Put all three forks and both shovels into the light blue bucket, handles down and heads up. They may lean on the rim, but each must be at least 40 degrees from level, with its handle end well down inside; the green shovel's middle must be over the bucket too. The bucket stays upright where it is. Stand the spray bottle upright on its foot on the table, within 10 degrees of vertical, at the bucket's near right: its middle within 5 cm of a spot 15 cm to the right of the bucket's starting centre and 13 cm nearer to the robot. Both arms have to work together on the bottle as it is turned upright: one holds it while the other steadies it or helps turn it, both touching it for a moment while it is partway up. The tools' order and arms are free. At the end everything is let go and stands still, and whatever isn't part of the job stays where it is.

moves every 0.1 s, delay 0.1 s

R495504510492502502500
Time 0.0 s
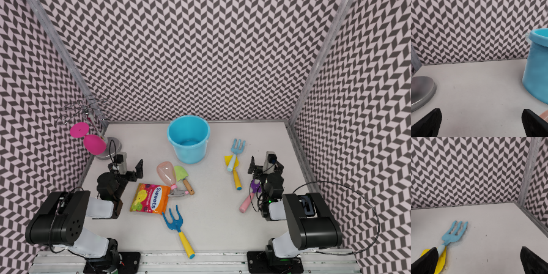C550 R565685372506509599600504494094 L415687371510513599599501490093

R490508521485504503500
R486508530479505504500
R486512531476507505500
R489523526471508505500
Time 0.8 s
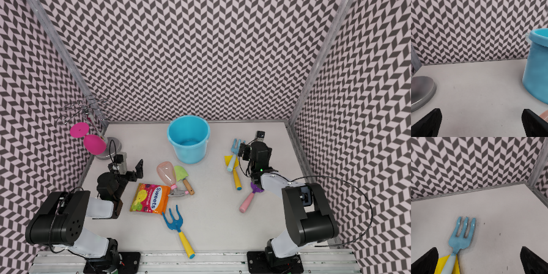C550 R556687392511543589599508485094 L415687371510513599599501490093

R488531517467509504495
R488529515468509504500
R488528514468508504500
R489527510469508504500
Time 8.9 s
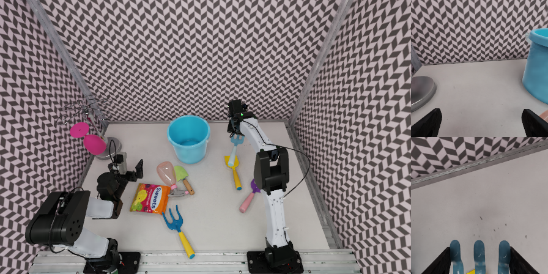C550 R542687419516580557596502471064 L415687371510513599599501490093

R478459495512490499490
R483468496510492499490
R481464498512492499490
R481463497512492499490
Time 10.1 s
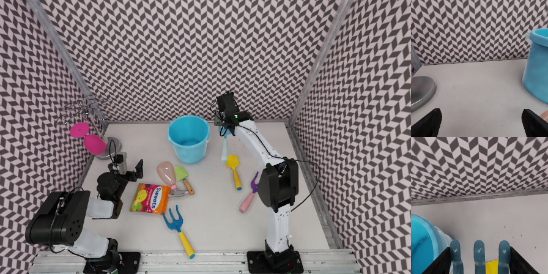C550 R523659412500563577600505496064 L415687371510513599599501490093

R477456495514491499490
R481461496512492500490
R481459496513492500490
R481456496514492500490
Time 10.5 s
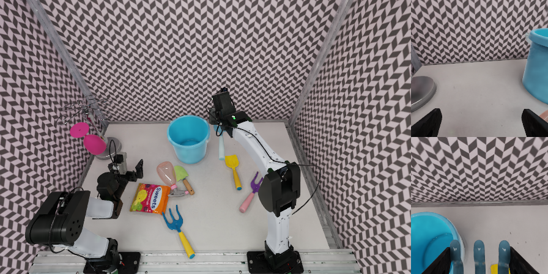C550 R516652409494558581600505504064 L415687371510513599599501490093

R477449494515490500490
R481453495514492501490
R480448496515492502490
R479446496516492502490
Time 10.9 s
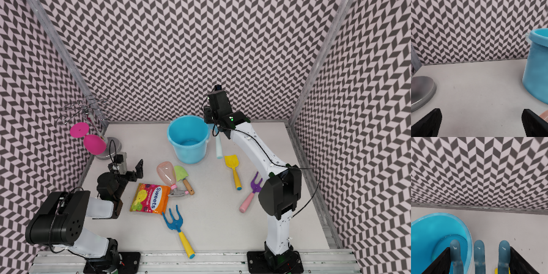C550 R510645407489553584599503511064 L415687371510513599599501490093

R475442495517490502490
R480450496515492502490
R479449498516492502490 L506502493495498499494
R477447500517492502490 L513504486489496498494
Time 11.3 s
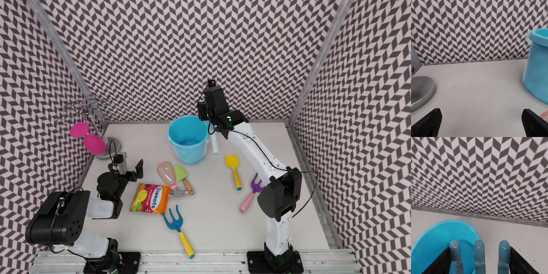C550 R504635405483545588598502519064 L415688371510514599599501490092

R472445501519492503490 L516505480486494497500
R466448507520493503490 L516512475480491496494
R463459515520494503490 L513525472474489495494
R470474519516496502490 L507529476475489496500
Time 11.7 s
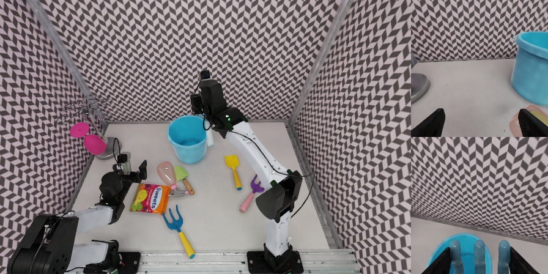C550 R494618404474528592596502527064 L425684365510523597599496490083

R470485525516498502490 L506527475474487497493
R469487528517499502490 L509526472472486497493
R466489531518499504490 L515521467470486496490
R465494531519499505490 L514519464470484496493
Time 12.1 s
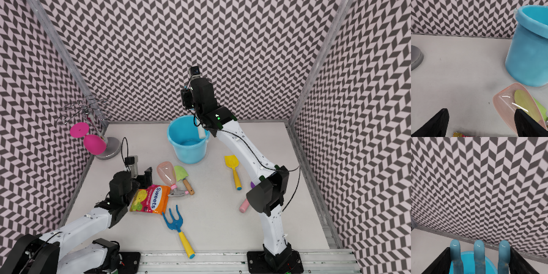C550 R485617411472517594596500529064 L433688358507544589599489498074

R470505529516500504490 L511522461469483497490
R475512527513500504490 L509525459468482498493
R481518523510500503490 L508525458468482499490
R486521520508500503490 L508523458468482500493
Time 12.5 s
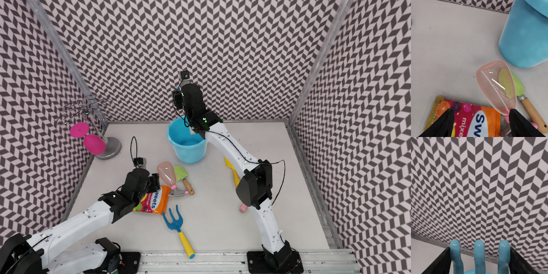C550 R477623418471511595596499529064 L441690350504564577598484508063

R490525516506500502490 L509520456469483500490
R491535516503500501490 L509518456470483500494
R491545516501500500490 L510517455470484499491
R492549516500500500490 L512517455470485499493
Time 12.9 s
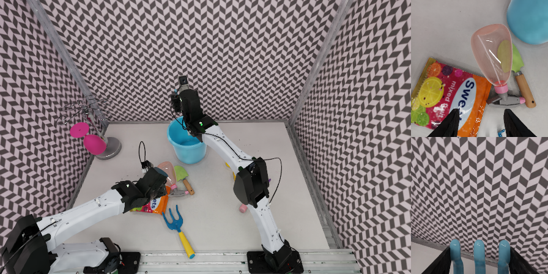C550 R474632421471508595596499529064 L450694339499584553595485526050

R493550515500500500490 L514515454470486498490
R495548514 L516514454470486498493
R496546512502500501490 L517512453469486498490
R497545512502500502490 L517511454469487498493
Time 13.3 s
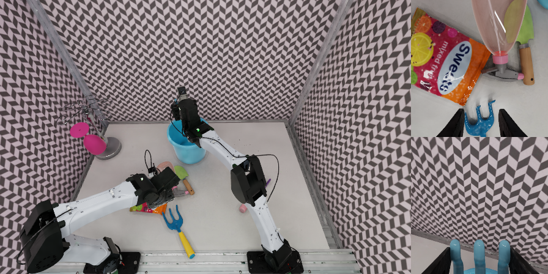C550 R472646424472513595596498529064 L458697330500594533592487538039

R498531510503500502490 L508509463476490500500
R499528509504500503490 L506508465478491501494
R500525508504500503490 L506506467480492501494
R500526507504500503490 L508505469480493501500
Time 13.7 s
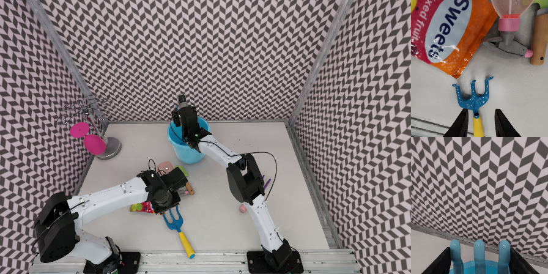C550 R471656425472513595596498529064 L464699322503599513587491548030

R500525507503500502490 L504504474484494502500
R500524507502500502490 L498503481488496503500
R501521506503500502490 L494502486492497504500
R501519506503500502490 L493501489494498505500
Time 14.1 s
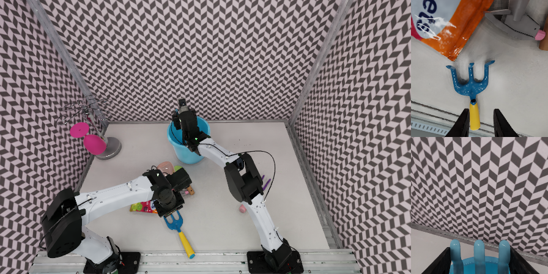C550 R471662425472512595596498529064 L468700317506600501585494552029

R502520505502500502490 L492501490495499505500
R502520505 L492501491495499505500
R502520505 L492501491495499506500
R502521505 L492501492496499505500
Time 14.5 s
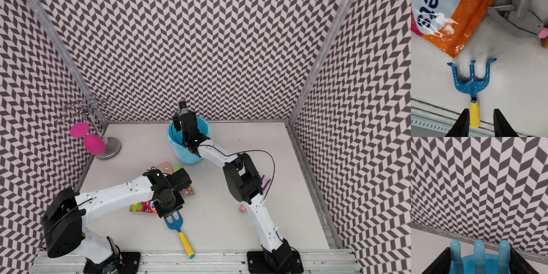C550 R471664425472512595596498529064 L467700316505600499585496553029

R502519505 L494501494497500504500
R502517505 L495500496
R502514505 L498500498
R502512505
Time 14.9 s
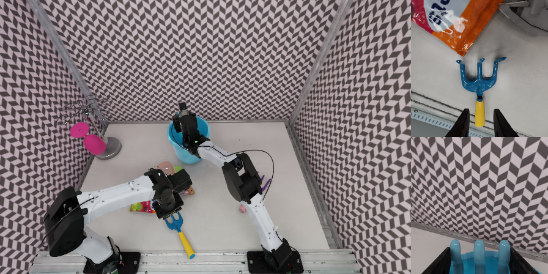C550 R471666425472512595596498529064 L466700315501600497585501553029

R502512504
R502512504
R501512503
R500507502
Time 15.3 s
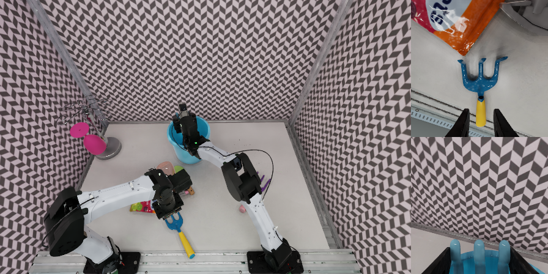C550 R470669426472511595596499529064 L466700314501600496585501553029

hold
R501496501
R501495501
R501497501
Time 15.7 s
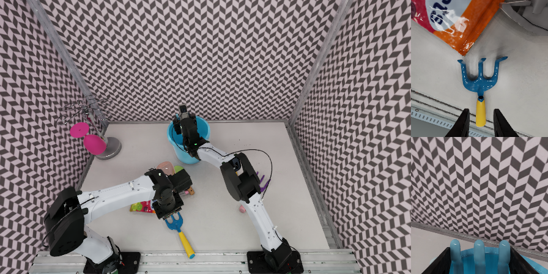C550 R470670426472510595596499529064 L466700314501600496585501553029

R501498501
hold
hold
hold
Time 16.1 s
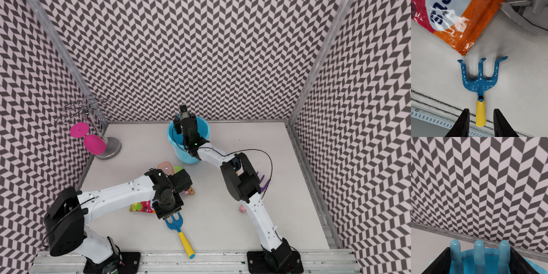C550 R471669426471510595596499529064 L466700314501600496585501553029

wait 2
R500499499500500500515 L496511507497500497500
R500499499500500500515 L493521513493500495500
R500499499500500500511 L490532515491500494500
L488538512491502495500
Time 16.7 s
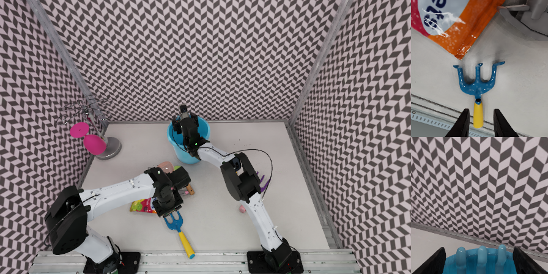C550 R471669426471510595596499529077 L464704318504600492583501556029

L494539504494504495500
L499537501497504496500
R501488495 L501531500499503497500
R502476491 L501525501500502497500
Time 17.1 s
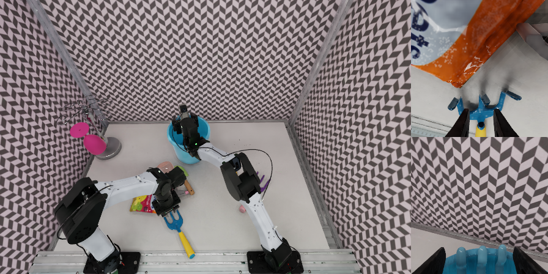C550 R471669426471510595596499529077 L462716319506599486584503554029

R506468479 L501516501
R511460469 L499509501
R511464473 L497506500
R510468471501498501500 L496505498
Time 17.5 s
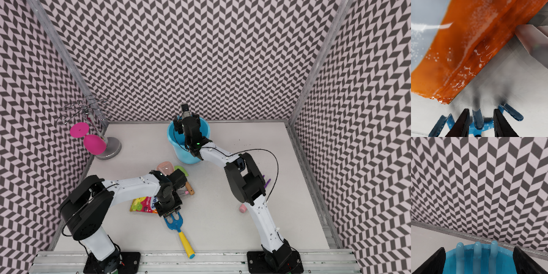C550 R475662421471511595596499529077 L464719320508599488585499553029

R510479468499497499500 L494505497
R515489463497496498500 L494505496498500501493
R517485462498494498500 L494504496498500501493
R520484463498492499500 L497502498499500501486
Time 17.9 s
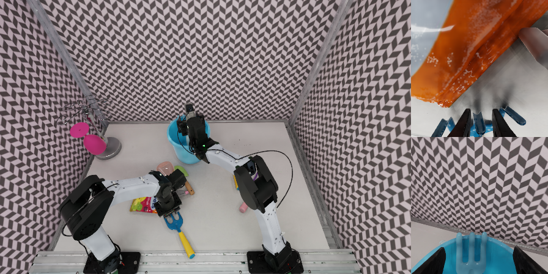C550 R480659412470514594595498531077 L463720320508599487585500553022

R523487465497491498500 L498501499499500500487
R526492467496489497500 L499500499500500500490
R530498471495489496500 L499500499500500500493
R532503472494489495500 L500500500500500500494
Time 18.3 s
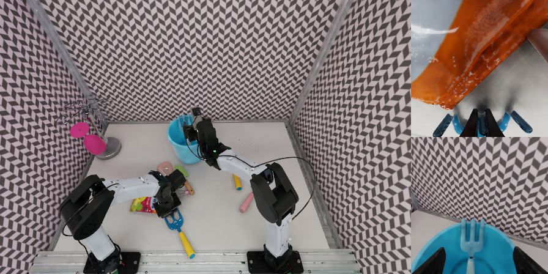C550 R489655401462517591592499539077 L463720320508599486585500553009

R530505471494488495500 L500500500500500500495
R528507470494486494500 L500500500500500500495
R528507469494486494500
R528507469493485494500 L500489500501500501492
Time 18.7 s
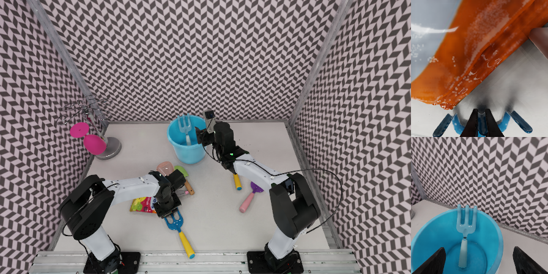C550 R499655395455523586589499546077 L463720319508599486585500553009

R527508467493485494500 L500479501
R524509468493485494500 L501464503504500503492
R522511469493486494500 L502451508508500504492
R515512474494487494500 L502451509510500504492
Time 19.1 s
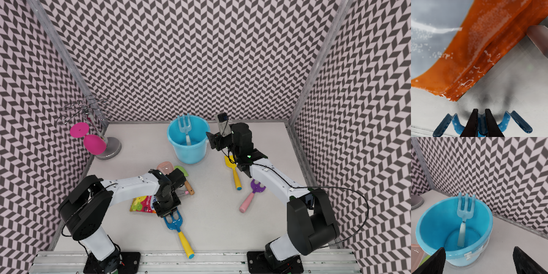C550 R510655387447528580583499555077 L463716320506599487585502553009

R514514475494488494500 L499451507510499505492
R515514474494488495500 L495452506510498508492
R517512474494489495500 L495450507511498509492
R519510472494488495500 L495461505509498506492
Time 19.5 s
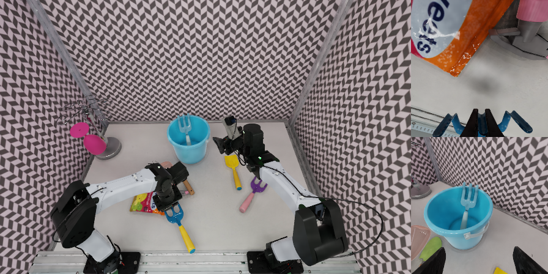C550 R518657381441534574578499563077 L465701323502600497586500552009

R518510472494488495500 L493474502506498504492
R516512473494488495500 L491486499503498504492
R508512478494490496500 L495489500503498502492
R505513480494491497500 L498489501503498501492
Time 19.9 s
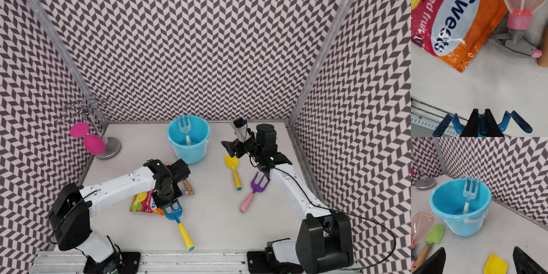C550 R525657377438538568573499568077 L463698323498600500585502552009

R505511481495492497500 L500489502503499500492
R507507483496493498500 L501490502503499499492
R506505484497494498500 L501492502
R505504484497494498500 L500495501
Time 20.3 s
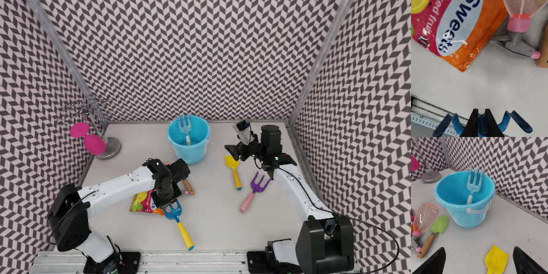C550 R527659374435542564571500571077 L463695324498600502585501553009

R504504485498494498500
R505503486498494498500
R504502487498494499500
R502502489498495499500
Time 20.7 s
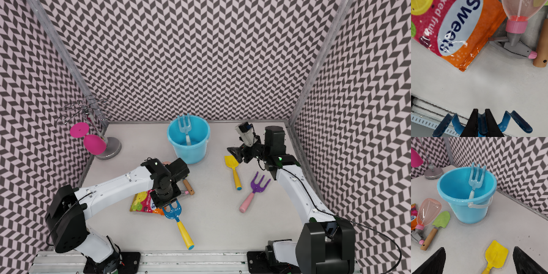C550 R530660371434544561569501573077 L463695324498600502585501553009

R499500491499496499500
R497498492500496499500
R498497494501497500500
R498496494501497500500
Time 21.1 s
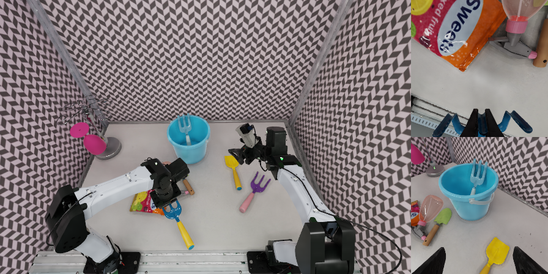C550 R530661371434545560568501574077 L463695324498600502585501553009

R498496494
R498497495
R499499497
hold
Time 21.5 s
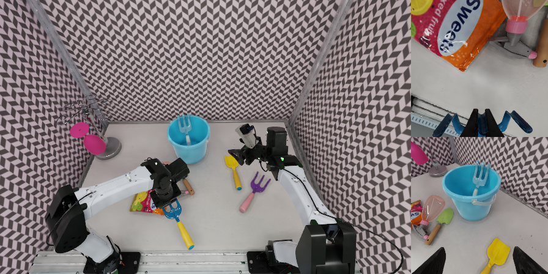C550 R529660369432544559566501575077 L463695324498600502585501553009

hold
hold
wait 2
L504488508505505500492
L506476517509510500492
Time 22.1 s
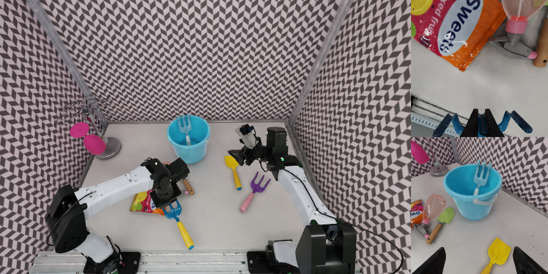C550 R529660369432544559566501575077 L463695324498600503585500553009

L506472519511511500492
L503469521512513501492
L500468519512515503492
L500470518512514503492
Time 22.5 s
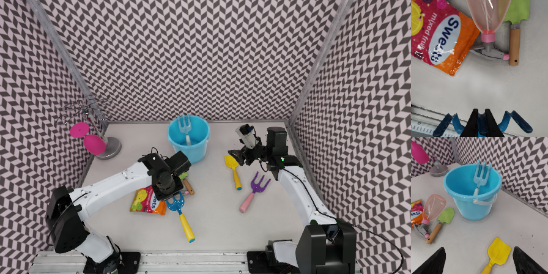C550 R529660369432544559566501575077 L467686330502599514589492544009

L501467520513515503492
L501466521514516503492
L501468519513514503492
L502466521514515502492
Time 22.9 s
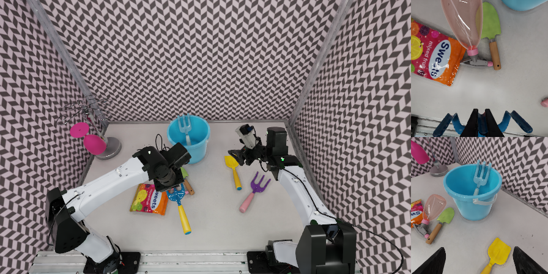C550 R529660369432544559566501575077 L469676336504597526595488530009

L502464522515515502492
L502467521514514502492
L503465524515514502492
L504463526516515502492
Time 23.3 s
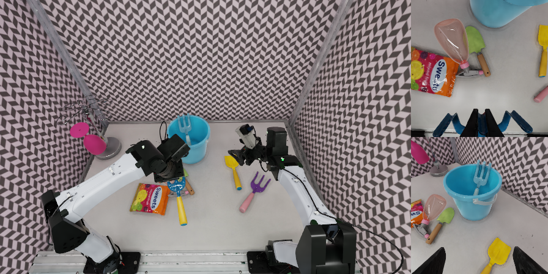C550 R529660369432544559566501575077 L471665342509592538598485513009

L503466525515513501492
R505506499495505499500 L504465527515513501492
R509511498491510499500 L506465529516514501492
R511513497489511499500 L507466528515513500492
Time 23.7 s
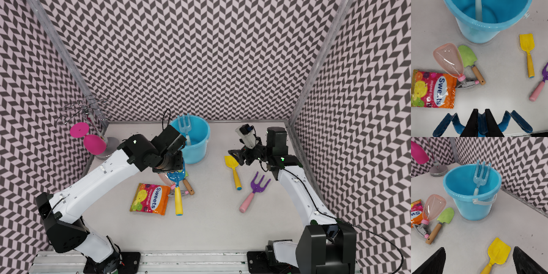C550 R530660369433545559567501575077 L472655347514588546599484499009

R513516495487514499493 L509467531516514501492
R514518494485515498493 L510467532516515501492
R513518494486514498495 L511471530515513501492
R513520494485515498495 L513467531516514499492
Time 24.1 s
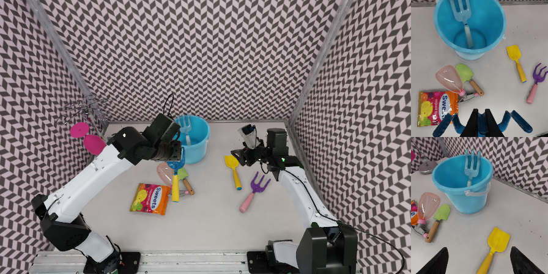C550 R534664369442553561576509564071 L473643354521580557597486482009

R514520494484516498500 L515465531516516499492
R513517494486515498500 L515467530515515498492
R513517494486515498500 L517465531516515498492
R513519493485516498500 L518463530517517498492
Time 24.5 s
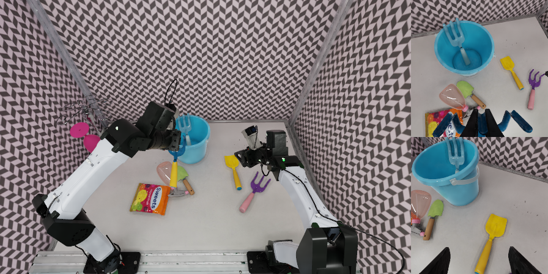C550 R538669368451562562584515551067 L475634360529572563594490468009

R511518493486514499500 L517466529516515498492
R511519493485514498493 L516464531517515497492
R511521492484515498493 L517463533517516497492
R510521493485514498495 L517465532516514496492
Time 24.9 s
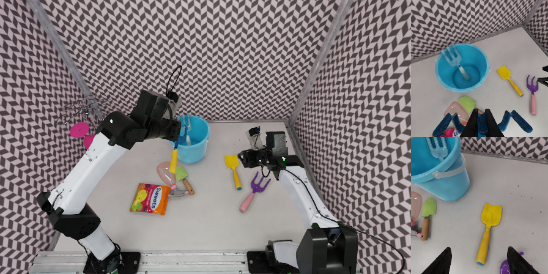C550 R542672367460569560591520537061 L477624367537564567589495455009

R510524492484514498494 L517468537517513495492
R511525492483514498494 L518471539518512494492
R511523493484514498500 L517472540518510493492
R511522492484514498500 L517474546518508491492
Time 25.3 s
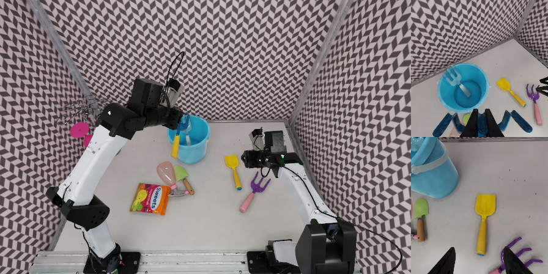C550 R545676366468577556595523522055 L479618377545555570585498447009

R511522491484514498500 L518475549519506489492
R511522491484514497500 L517476551519505489492
R512523491484514497493 L517483553518504489492
R512523490483514497493 L518488553517504489492
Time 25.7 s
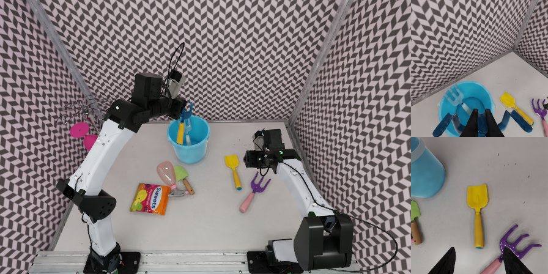C550 R549680365476584549597524507052 L482616390550544574583499444009

R512523490484514497495 L517491551517503490492
R513523489483515497494 L517500547515503491492
R514523489483515497495 L516509543512503493492
R514522489483514497500 L515515538510503494492
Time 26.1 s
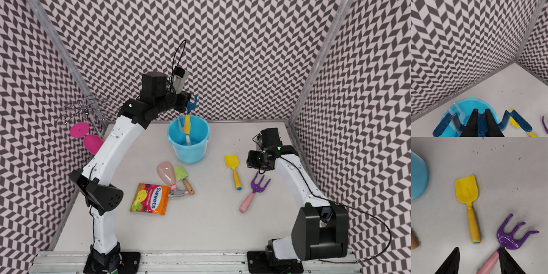C550 R551685364481589542597524493045 L485619401553536577583499444009

R513522488484514497495 L513523534508503496492
R515522487483515497495 L512529529506502497492
R516522487483515497500 L511530526506502498492
R516521487483515497500 L510531523506502498492
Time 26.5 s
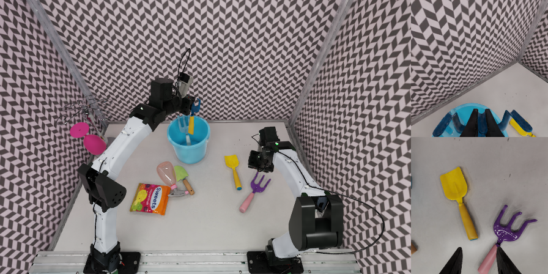C550 R554689363486594532595522479040 L488630408553536576582498443009

R516522486483515496500 L509533521506502498492
R515521485483515496500 L508533520505502498492
R516521485482515496493 L507533519506502498492
R516521485482515496493 L506534518507501497492
